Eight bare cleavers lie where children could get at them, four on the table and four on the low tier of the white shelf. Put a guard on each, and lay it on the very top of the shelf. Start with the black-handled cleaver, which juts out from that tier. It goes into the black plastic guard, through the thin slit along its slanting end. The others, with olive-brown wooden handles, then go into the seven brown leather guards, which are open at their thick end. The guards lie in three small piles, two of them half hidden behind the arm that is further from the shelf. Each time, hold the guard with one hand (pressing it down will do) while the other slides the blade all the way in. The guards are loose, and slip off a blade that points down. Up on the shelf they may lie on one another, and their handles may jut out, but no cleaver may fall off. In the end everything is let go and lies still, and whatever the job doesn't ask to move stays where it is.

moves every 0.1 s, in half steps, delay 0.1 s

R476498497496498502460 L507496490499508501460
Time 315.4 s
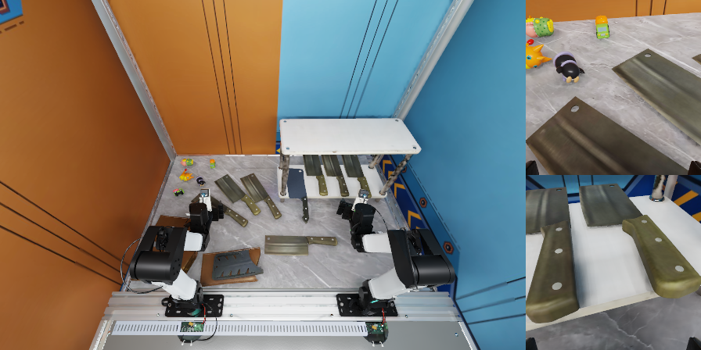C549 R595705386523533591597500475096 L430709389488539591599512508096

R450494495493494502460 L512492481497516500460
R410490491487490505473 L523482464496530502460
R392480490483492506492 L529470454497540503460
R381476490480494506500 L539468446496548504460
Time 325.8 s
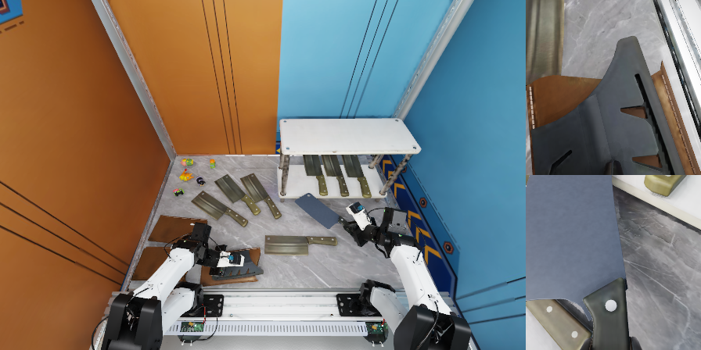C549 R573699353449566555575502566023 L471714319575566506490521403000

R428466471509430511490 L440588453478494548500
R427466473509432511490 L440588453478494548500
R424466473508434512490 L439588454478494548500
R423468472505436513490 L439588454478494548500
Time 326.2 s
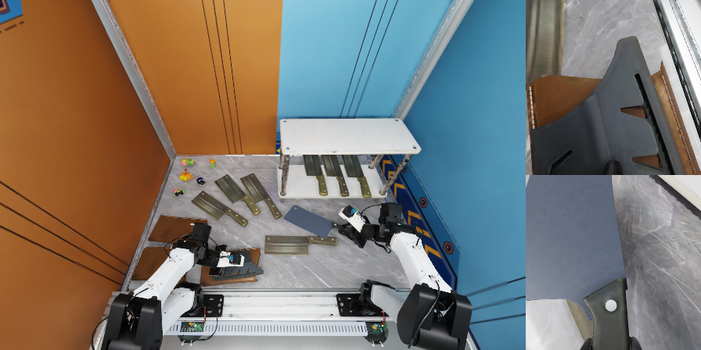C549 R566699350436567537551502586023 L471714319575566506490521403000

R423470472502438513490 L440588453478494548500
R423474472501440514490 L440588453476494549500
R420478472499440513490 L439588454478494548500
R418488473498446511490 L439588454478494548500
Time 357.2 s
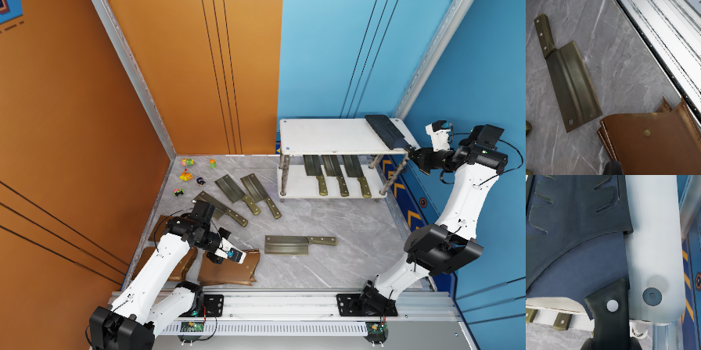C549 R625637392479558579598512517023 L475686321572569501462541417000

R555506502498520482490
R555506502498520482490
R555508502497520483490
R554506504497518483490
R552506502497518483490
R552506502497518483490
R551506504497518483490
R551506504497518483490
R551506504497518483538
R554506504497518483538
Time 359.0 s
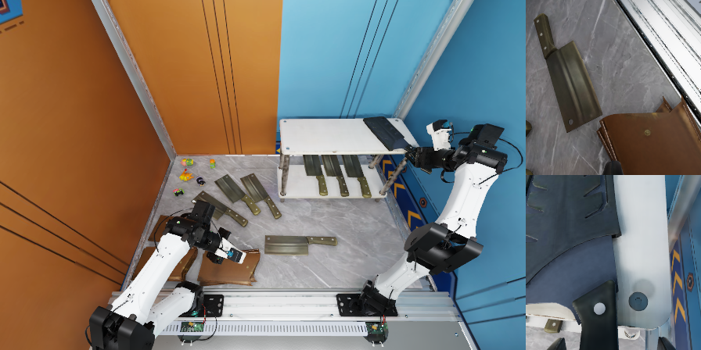C549 R627638393482558580598510515059 L475686321572569501462541417000

R540470477497514486500
R545448452495514487500
R543434428495512487500
R516454406498506490500
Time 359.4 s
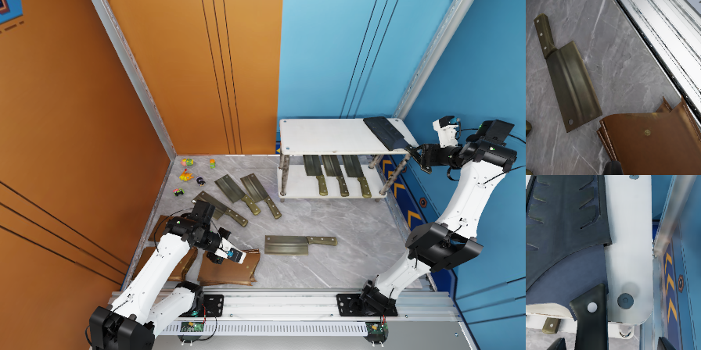C549 R631629389487556582599506512059 L475686321572569501462541417000

R483482394500498494500
R454510394500490497500
R438500402511486491500
R426498406519482488500
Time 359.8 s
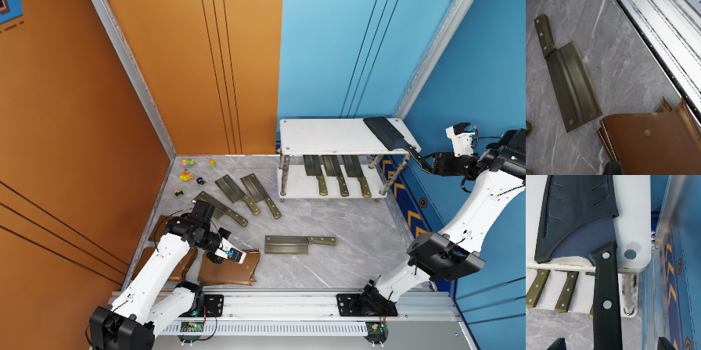C549 R626630374481556581598511516059 L475686321572569501462541417000

R417504410525478485500
R415522418525470485500
R411540425524464486500
R412564442518456487500
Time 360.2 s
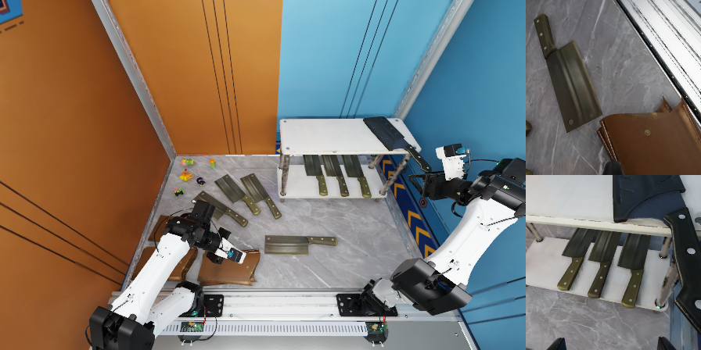C549 R610633360469547583595509531059 L475686321572569501462541417000

R413582455511452488500
R417594466507448487500
R420602472504448487500
R420606475502446486500
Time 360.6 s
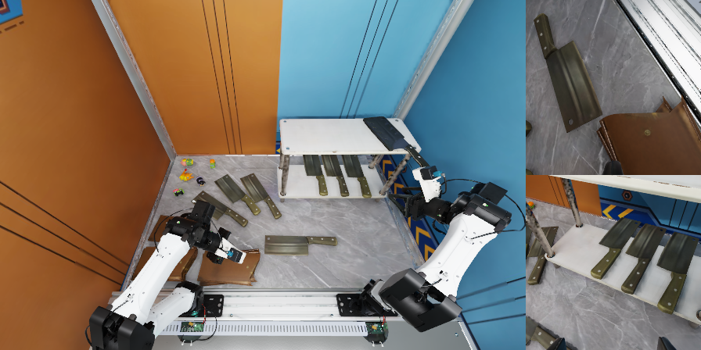C549 R596648355448543574584508554059 L475686321572569501462541417000

R423608475501448484500
R426608477499448483500
R429612480499448483500
R434614485501448482500
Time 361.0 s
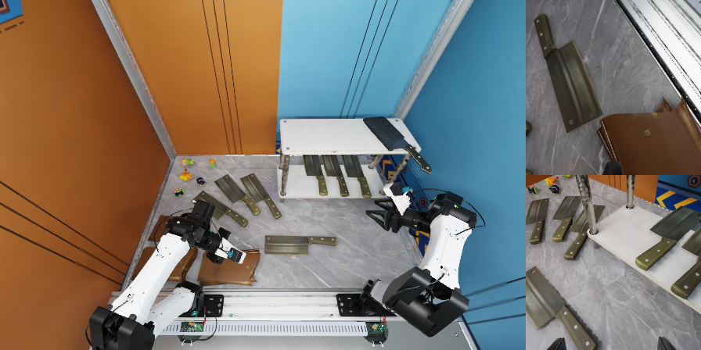C549 R580665352429544555564508576059 L475686321572569501462541417000

R442620489501450482500
R445622492502450480500
R447624492503452479500
R449626493503452476500
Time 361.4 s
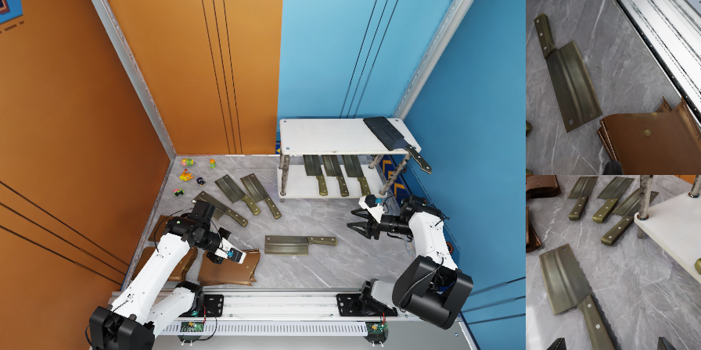C549 R567682351416545532540509591059 L475686321572569501462541417000

R450630495505452474500
R456624497505454474500
R460620499506456476500
R473598500508464477500
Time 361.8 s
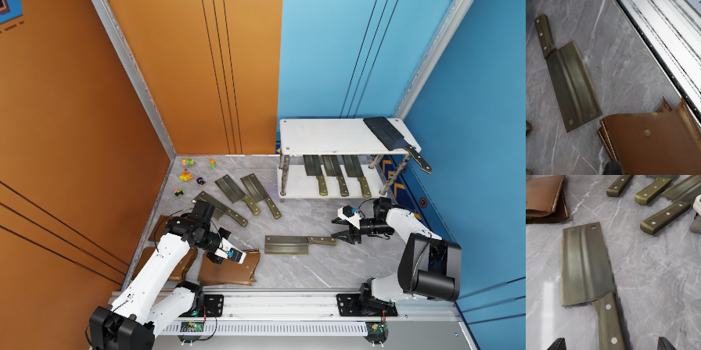C549 R555700350413548509514508599059 L475686321572569501462541417000

R484582499508472480500
R500554497508484480500
R510536495505492483500
R514524491502496483500
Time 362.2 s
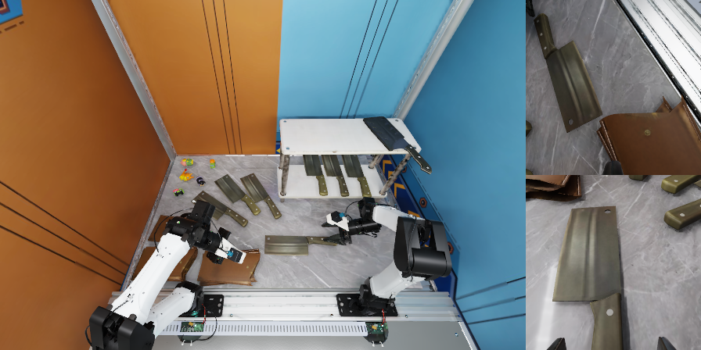C549 R551707350413550501504504600059 L475686321572569501462541417000

R515522490498496485500
R515522487497498486500
R514520485495498485500
R514520485495498485500
